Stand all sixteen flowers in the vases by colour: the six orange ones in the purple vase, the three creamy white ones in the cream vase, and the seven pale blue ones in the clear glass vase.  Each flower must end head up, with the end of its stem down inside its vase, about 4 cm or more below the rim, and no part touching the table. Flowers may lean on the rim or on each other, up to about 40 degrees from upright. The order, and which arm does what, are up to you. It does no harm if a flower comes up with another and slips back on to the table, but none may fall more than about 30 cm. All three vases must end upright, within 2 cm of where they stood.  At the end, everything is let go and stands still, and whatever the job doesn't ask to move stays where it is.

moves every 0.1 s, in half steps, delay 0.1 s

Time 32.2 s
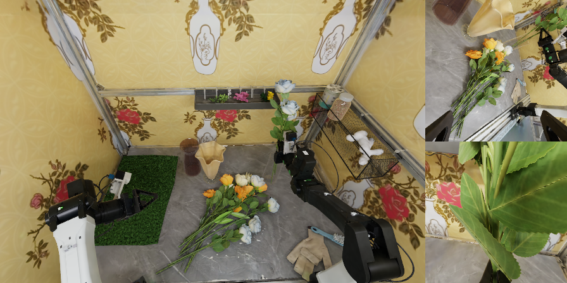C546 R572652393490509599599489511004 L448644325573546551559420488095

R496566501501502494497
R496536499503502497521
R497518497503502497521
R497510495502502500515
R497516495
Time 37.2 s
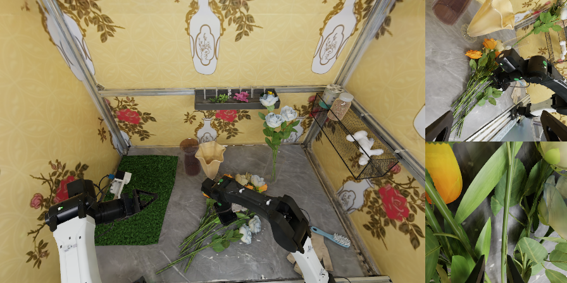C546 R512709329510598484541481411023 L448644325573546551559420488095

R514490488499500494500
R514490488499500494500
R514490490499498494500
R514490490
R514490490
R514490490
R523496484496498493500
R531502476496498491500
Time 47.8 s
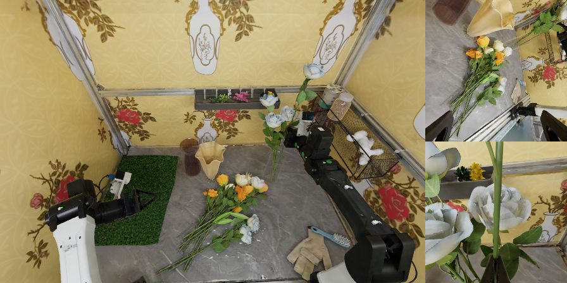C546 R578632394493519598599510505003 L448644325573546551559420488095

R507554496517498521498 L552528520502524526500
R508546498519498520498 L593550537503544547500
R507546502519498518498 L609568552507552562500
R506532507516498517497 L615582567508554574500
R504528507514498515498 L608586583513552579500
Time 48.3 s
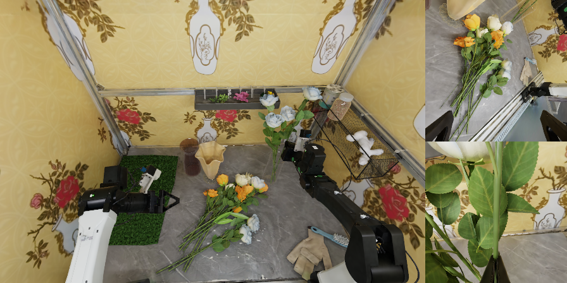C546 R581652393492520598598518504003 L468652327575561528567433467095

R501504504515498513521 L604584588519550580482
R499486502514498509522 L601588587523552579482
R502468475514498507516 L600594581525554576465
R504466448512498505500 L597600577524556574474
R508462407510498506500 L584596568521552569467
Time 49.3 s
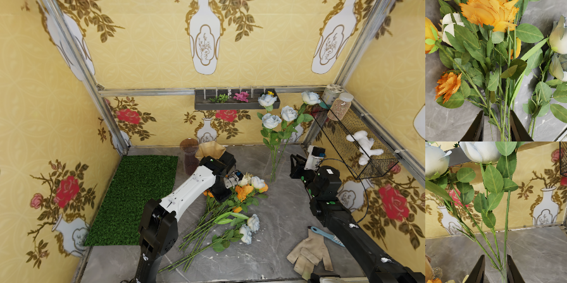C546 R582649369489511599597521508028 L511691346519598501553491416028

R432518354505450486522 L502582516506504509500
R419520351506444484514 L506580517508502506500
R412522348506440482521 L507556519507502504500
R410528347504438483515 L506534515507502504500
R410534349502438481520 L503518512507502504500
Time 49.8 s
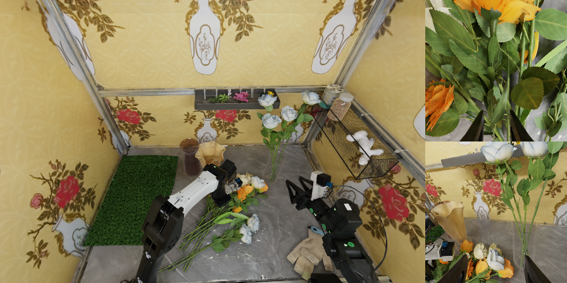C546 R572649340463506593593512536063 L510703348516599502552493415028

R409542351500438482513 L502514508505502505500
R419546367496444483516 L499514504503502505500
R430550381494452485510 L499516502501502506500
R448544405493462487510 L498516500501502506500
R461538423493470489506 L498514500501502506500
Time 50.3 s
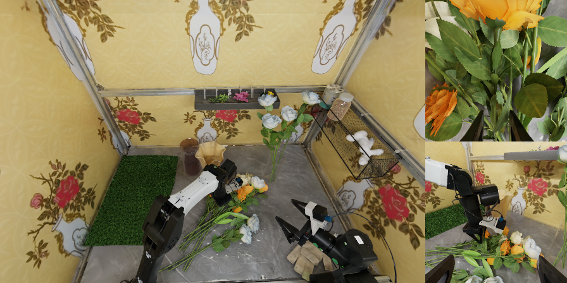C546 R557651313434505575575499566090 L511703349516599503552494415028

R479532456494482491500 L496516501501502506500
R488520476495492495500 L496516501501502506500
R498510490 L496516501501502506500
R501504494 L496516499501502506500
R503500495 L496516499499502506500
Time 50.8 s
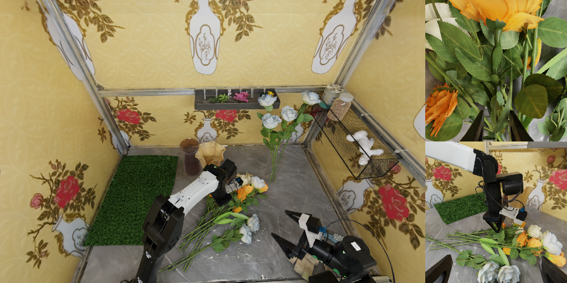C546 R553655306427511567567499574094 L511703349517599504552494415028

R503496495 L496514499499502506500
R501496496 L498510500
R501494496 L498510500
R501494496 L498510500
R501494496 L498508500
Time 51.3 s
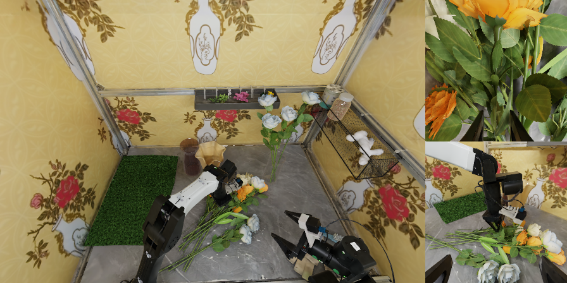C546 R553656306427512567568499574094 L511704349516599503552494415028

R501494496 L498508500
R501494496 L498508500
R501494496 L498508500
R501494496 L498508500
R501494496 L500506500
R501494496
R501494496
R501494496 L500496502
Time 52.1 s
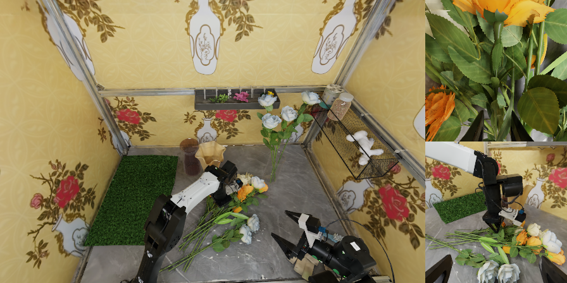C546 R553656306427512567568499574094 L511706349514599503552495415028

R501494496 L500496502
R501494496 L500496502
R501494496 L500496502
R501494496 L500496502
R501494496 L500496502
R501494496 L500496502
R501494496
R501494496
R501494496
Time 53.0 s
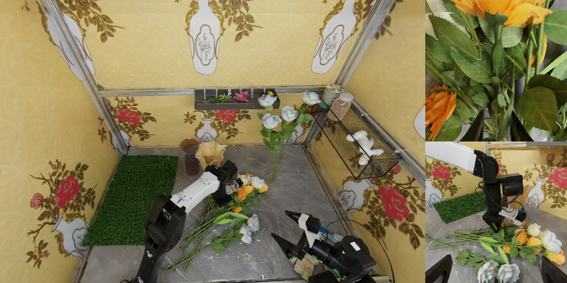C546 R553656306427512567568499574094 L511705349514599503551496414028

R501494496
R501494496 L502510500
R501494496 L502520501502498500500
R501494496 L502528501
R501496496 L504536501
R500496498 L504540499
L506540501
L504530499
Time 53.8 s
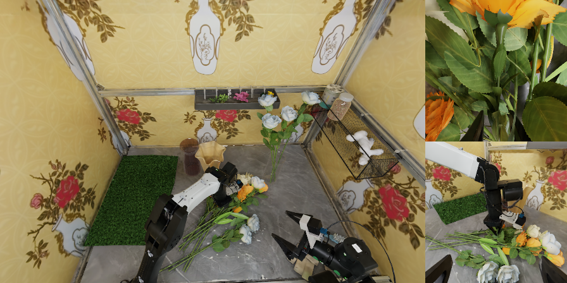C546 R553655305427511568568498574094 L511709350514599504551496414028

L504522499
L501514498500498500473
L501512496500498500473
L499512496498498500490
L499512496
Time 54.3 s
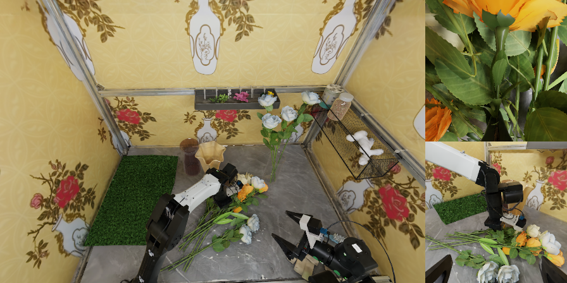C546 R553655305427511568568498574094 L512711350514599505551497414000

L499512494
L499512494
L499512494
L499512494
L499512494
L499512494
L499510494
L499510496
L499508496
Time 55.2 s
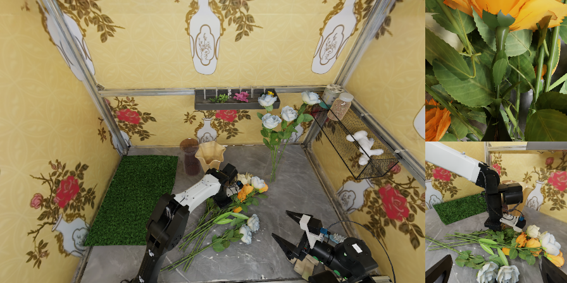C546 R553655305427510568568498574094 L512711350514599505551497414000

L499508496
L503480497502498493500
L506452501505498488500
L509416504509498479500
L514380509514498472500
L509344512521498466500
L501324514525494465500
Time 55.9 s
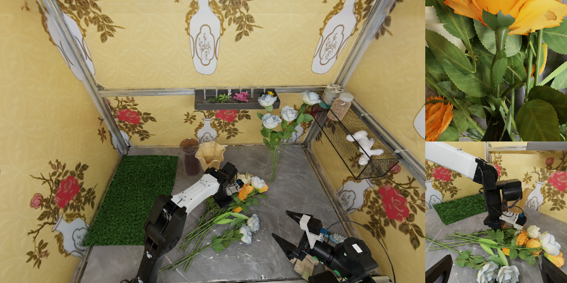C546 R553655305427510568568498574094 L513705350519598507551496414000

L482308521531488468500
L467300524534484469500
L454294523536482471500
L447290521538480470500
L443292518539480472500
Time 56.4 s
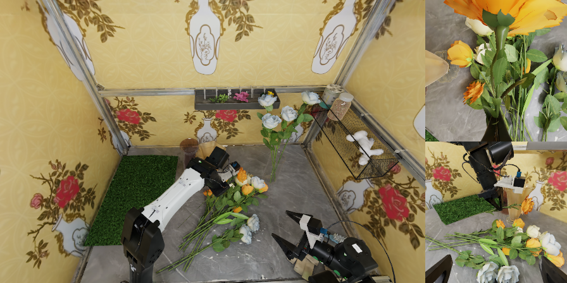C546 R553655305427510568568498574094 L510675354534591525556502417000

L440294515537478473500
L436296515537478475500
L430300517537478475500
L422306517541476474500
L418310518544474471500
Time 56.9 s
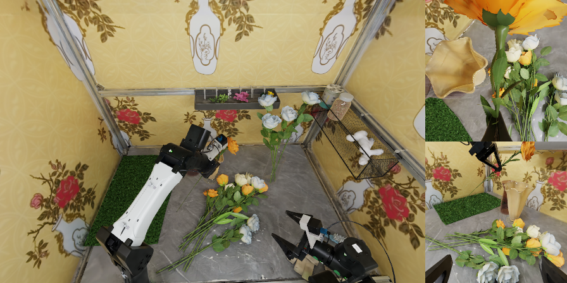C546 R553655305427510567568498574094 L500639361543576549567509427000

L413316523555470464500
L411310530566466457500
L407300539579464452500
L407288551588462448500
L408282561594462446500
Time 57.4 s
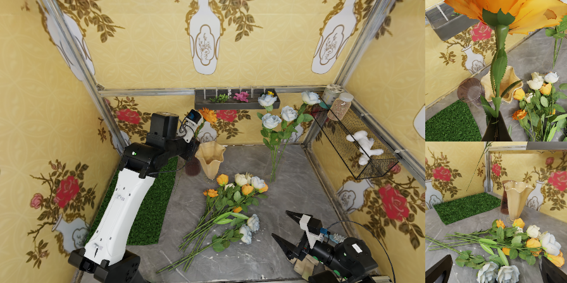C546 R553655305427510567568498574094 L483613368543550576583513445000

L407278566598462445500
L424298584587464452500
L439318595576468457500
L469364602555478470500
L487410600534486479500
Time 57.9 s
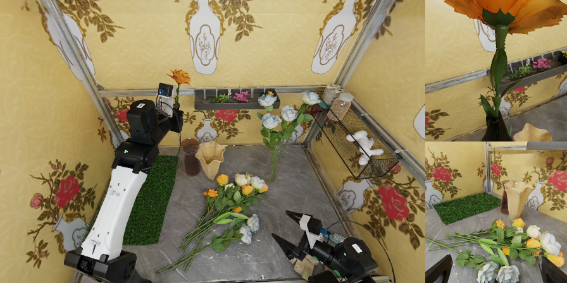C546 R553655305427510567568498574094 L471588388531505595595508469000

L491440574520490487500
L491450549515492492500
L485456514509492494500
L482458492509494496500
L481464482507496496500
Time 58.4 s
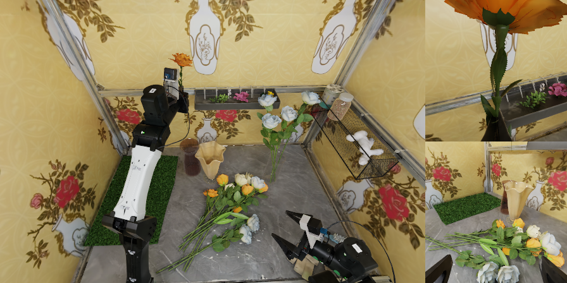C546 R553655305427510567568498574094 L472584405527496596596505473000

L481464482508496498500
L481462482508496498500
L481460480510496498500
L481460482512496497500
L482464486510496498500
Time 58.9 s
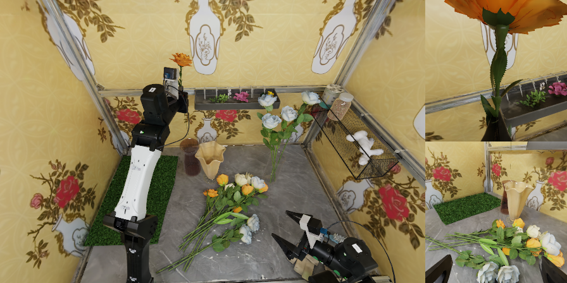C546 R553655305427510567568498574094 L472584405527498596596504473000

L481454480514496497500
L480444476516496496500
L480448478516496496500
L480444478516496496500
L480444478516496496500
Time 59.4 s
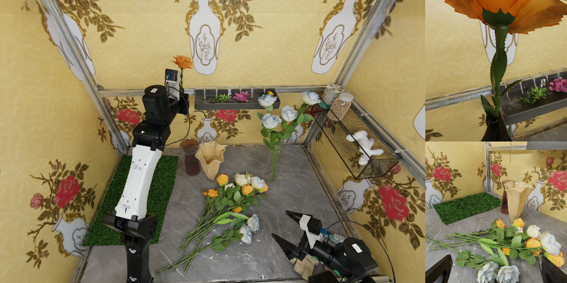C546 R553655305427510567568498574094 L472586405527500596596504473000

L480442476516496496500
L482448478516496496500
L481454482514496497500
L481456482514496497500
L480448478514496497500
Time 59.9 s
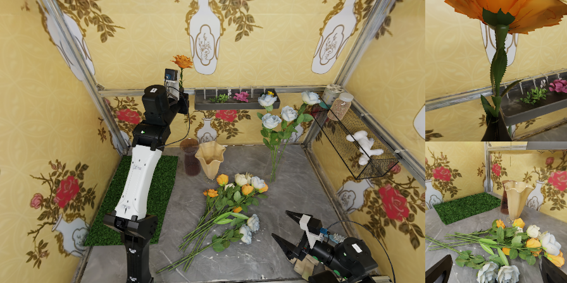C546 R553655305427510567568498574094 L472586405527499596596504473000

L480448478514496497500
L480446478516496496500
L481452482514496497500
L481456482514496497500
L481456482514496497500
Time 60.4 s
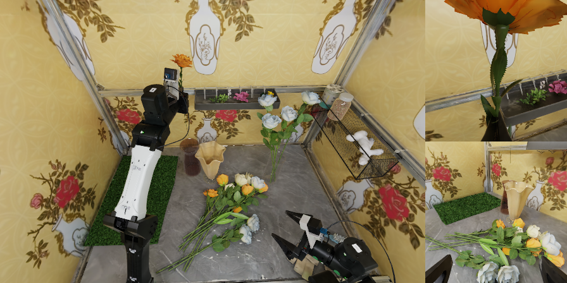C546 R553655305427510567568498574094 L472585405527499596596504473000

L481456482514496497500
L480444478516496496500
L479438474517496496500
L481440474517496496500
L482450478514496497500
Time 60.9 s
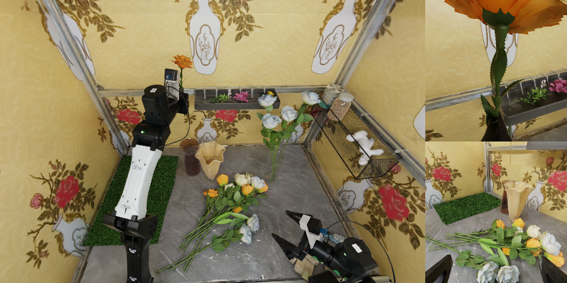C546 R553655305427510567568498574094 L472586405527499596596504473000

L482450478514496497500
L484450477514496497500
L484450477514496497500
L484480485510498498500
L486510493508498498500
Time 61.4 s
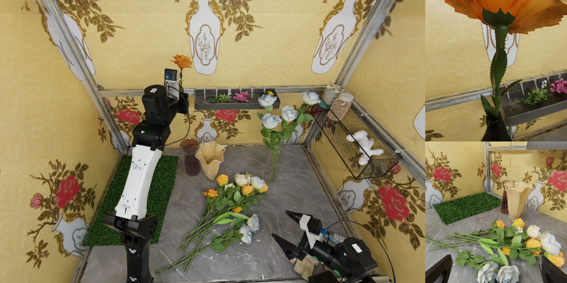C546 R553655305427510567568498574094 L472586406526499597596504474000

L486548501503498497500
L487554507507498496500
L486540512511498495500
L485522514513498493500
L482510512512500491500
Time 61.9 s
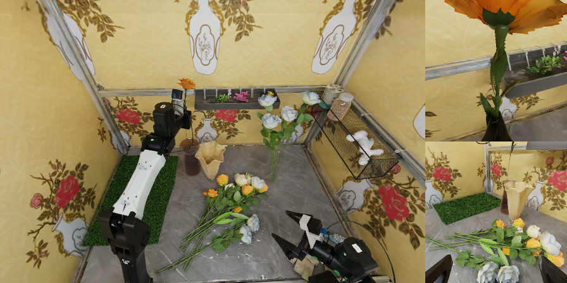C546 R553655305427510567568498574094 L472612411525513596597503474000

L482512512510500489500
R496508515488512501500 L484538512504500491500
R491514529474524502500 L487560513502502489500
R487522557452548505500 L491576514498502490500
R496518585438574507500 L492580516498502490500
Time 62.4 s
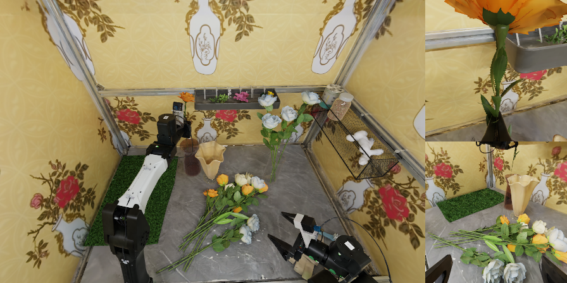C546 R549658306427518566567505574094 L470631414524519595597499475000

R506510603432594508500 L492572518500502492500
R517508611430604509500 L494580524500502492500
R521514604429606511500 L494572524498502492500
R516520591429602513500 L495558522500502492500
R508536583427596513475 L496520515504502493524
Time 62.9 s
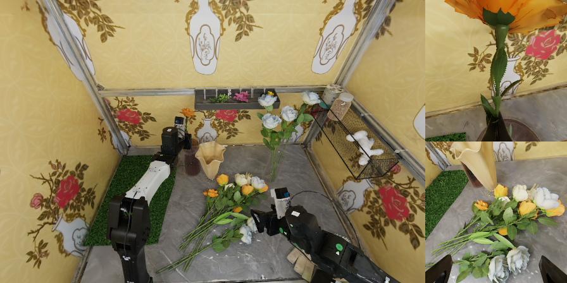C546 R542664324463556574593528526094 L468653416525527593597494476000

R505550579425594512475 L497490511509502496524
R505564573422592511461 L491474481509502496516
R501570564422588509474 L485472454507500496500
R501570545424580510468 L475462415508500498500
R503568528428572509480 L470422394516500496500
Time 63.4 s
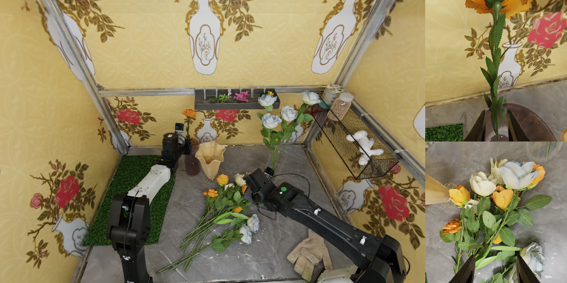C546 R537677346496587549587527459040 L468661413526532591597492476024

R507568511446552507487 L467400382517502492500
R509566502462534503500 L467404382514504490500
R511572495476518502500 L467424372496508476516
R509574504486510501500 L468450358475514465516
R510572508492506500500 L468470343458518455522
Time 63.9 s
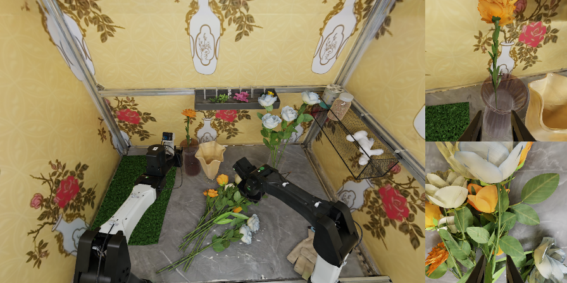C546 R536692352503597524571515431023 L461650389528529591596486475035

R507568513 L474484331449522451515
R505542511 L482500323440526447522
R504520507 L489512318435530446515
R507506502 L493514317435530444520
R510504498 L497504318437532443513
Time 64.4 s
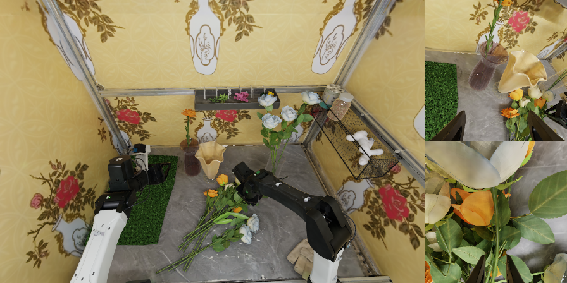C546 R536701354503597524570515430023 L450646359545542579585453477071

R511504495 L507488332448530447516
R513504493 L514478344458532453509
R513506493 L523478365468530460510
R513506493495500497500 L524478385475528465506
R513504493495500497500 L528480421485522473500
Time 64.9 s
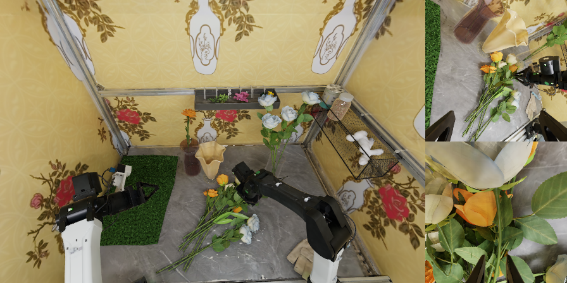C546 R536701355503597524570515430023 L445647333563550559567427489093

R515506492495500497500 L527480448493516481500
R515504492493502498500 L525476469502512489500
R515504492493502498500 L518474481506508492500
R513502493495502497500 L514474488507506494500
R513502493 L510474491507504494500
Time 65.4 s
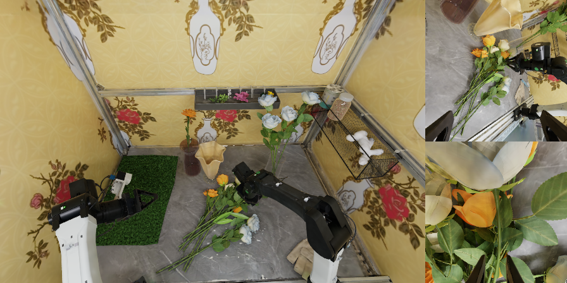C546 R536701355503597524570516430023 L447648326570549551561421491094

R513502493 L510474491507504494500
R512502491495500497500 L509474494509504494500
R512502491495500497500 L509474494509504494500
R512502491495500497500 L509474494509504494500
R512502491495500497500 L509476494507502494500
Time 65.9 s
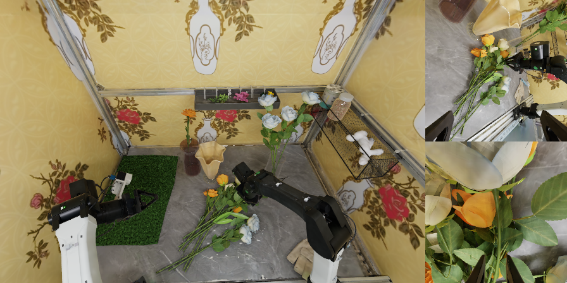C546 R536702355503597524570515430022 L447648326571549551561421490094

R512500491495500497500 L509476494507502494500
R511500493 L507476494507502494500
R509498496 L507476494507502494500
R509498496 L507476494507502494500
R509498496 L507476494507502494500
R509498496 L509476494507502494500
R509498496 L507478496505502497500
R509498494 L505484497
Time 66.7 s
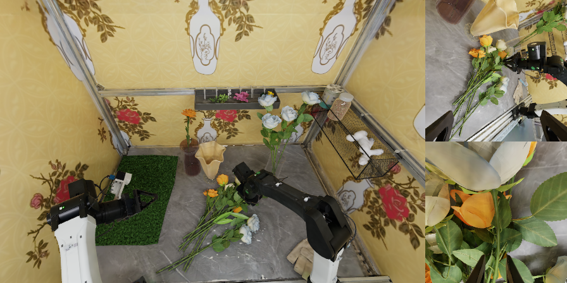C546 R536702354503597524570515430022 L447646326572547551560421489094

R507498494 L505488497
R505498495 L505492497
R505498495 L505492497
R505498495 L505492497
R503498495 L505492497
R501498498 L505492497
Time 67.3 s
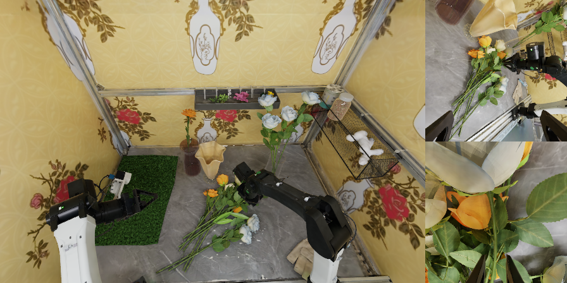C546 R537702354503597523569514429022 L447646326572547551560421489094

L505492497
L505492497
L503494497
L503496497
L501496498
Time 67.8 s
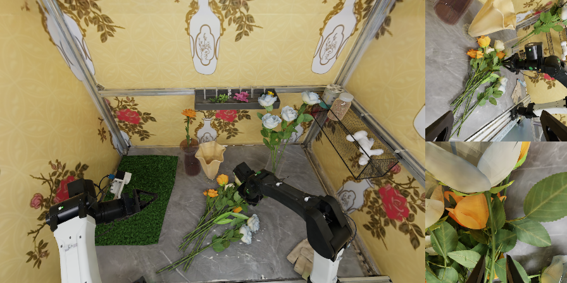C546 R537702354504597522570513429022 L448645325572546551559420489094

L501496498
R502504508 L501496498
R503512514500498500500 L501496498
R504522516
R499530515
R495538514
R495542512
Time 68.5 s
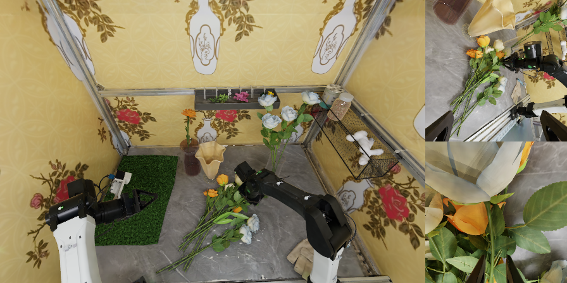C546 R538703355504597522570513430022 L448645325572546551559420488094

R498536507
R497528505
R499520504500500500478
R499518504500500500478
R499518502498500500493
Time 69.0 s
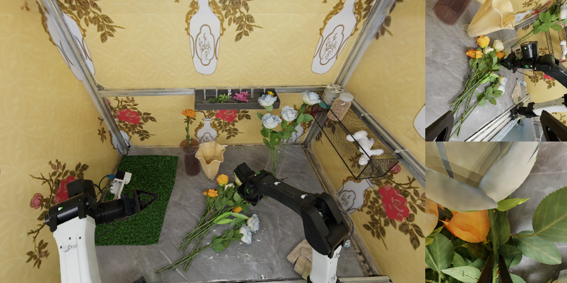C546 R538706356503597523570514430004 L448644325572546551559420488094

R500518500
R502518500
R502518500
R502518500
R502518500
R502518500
R502518500
R501516498
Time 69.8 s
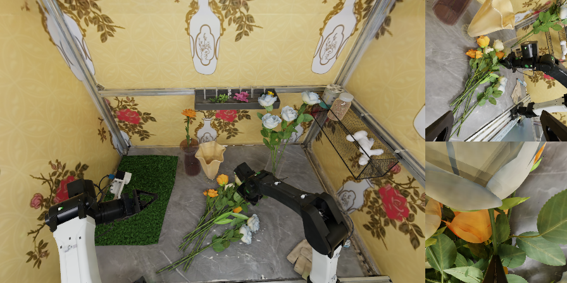C546 R538706356502597523570515430000 L448644325572546551559420488094

R501516498
R501514498
R503514497
R503514497497500497516
R503512497497500497516
R503512497497500497512
R501510498
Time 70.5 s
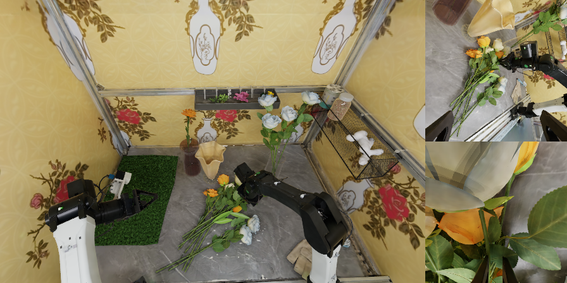C546 R538707356503597522570514430015 L448644325572546551559420488094

R500510498
R500510498
R500518500
R500524502
R500524502
R500522502
R500522502500500498485
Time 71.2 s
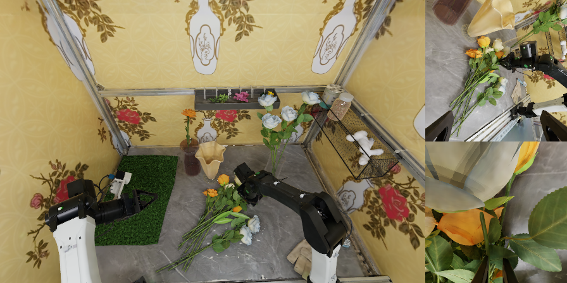C546 R538707356503597522570514430015 L448644325572546551559420488094

R500522502500500498485
R505522497
R508524492495500495500
R508524492495500495500
R508524492494500493500
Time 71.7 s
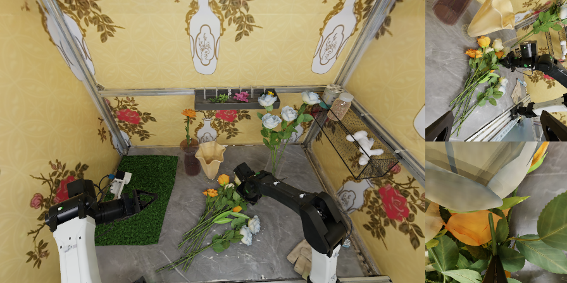C546 R537707358501597524570516431000 L448644325572546551559420488094

R508524492494500493500
R510522491495502495500
R508522492495500495500
R508522492495500495500
R508522492494500493500
R508522492494502493500
R508522492495502495500
R509522494495502495500
R509522494495502495525
R508522492495500495525
R507522494497500495517
R502520500
R502518500
R502518500
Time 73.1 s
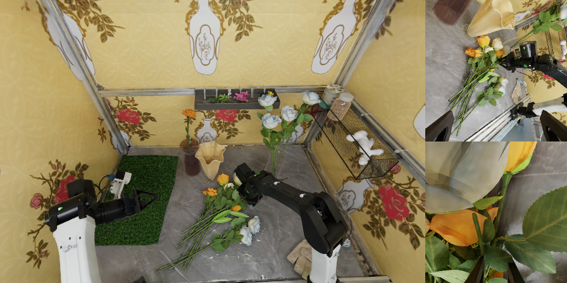C546 R538708357502597522570514430024 L448644325572546551559420488094

R499508496507502488500
R498500492517506477500
R500488490529510466500
R498476484536512461500
R498470484533512467500
R499464488532512472500
R508464500526512481500
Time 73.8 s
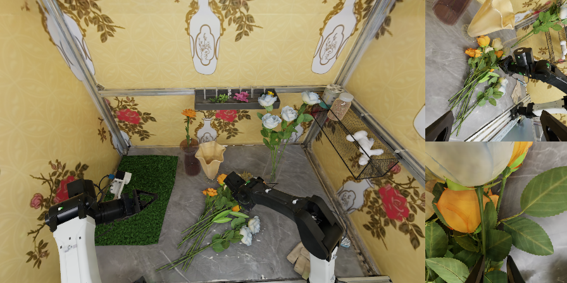C546 R535707353520591536572511432024 L448644325572546551559420488094

R516466506520512487500
R516472506513510493500
R512474505509508496500
R509476504509506496500
R507476504509506496500
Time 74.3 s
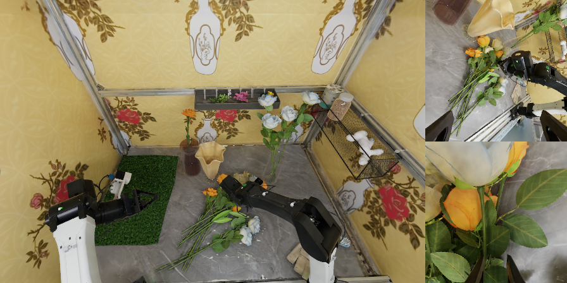C546 R535706353526587541571511431024 L448644325572546551559420488094

R507476504508504498500
R507478502508504498500
R505478503508504498500
R505478503508504498500
R505478503508504498500
R505478503508504498500
R505478503508504498500
R505478503508504498500
